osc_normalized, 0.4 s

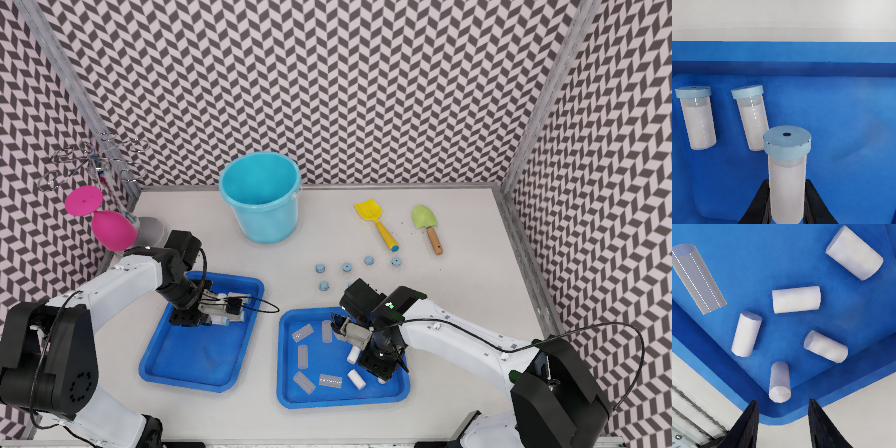R 167 -143 77, 4 4 -100, 86 -51 2, 36. L 277 239 61, 3 -18 -98, -99 13 -6, 22. Camera -124 -63 881, 64 1 -77, 0 -100 -1

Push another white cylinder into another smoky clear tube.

[0.004, 0.005, 0.000, 0.011, -0.006, 0.005, 0.25, 0.000, -0.002, 0.000, 0.002, 0.001, 0.010, 0.63]
